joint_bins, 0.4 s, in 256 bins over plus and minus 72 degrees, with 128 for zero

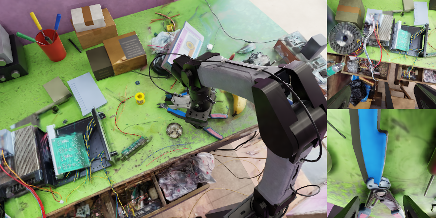R joints -2 111 73 -61 6 -36, 307 -256 16, -16 -10 -98, 57 -82 -1, 65. L joints 12 76 99 -83 6 12, 277 271 315, 51 0 -86, -2 -100 -1, 92. Camera 120 22 701, 37 -25 -89, -56 -83 0

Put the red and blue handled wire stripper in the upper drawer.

128 128 128 128 128 128 166 128 128 128 128 128 128 255
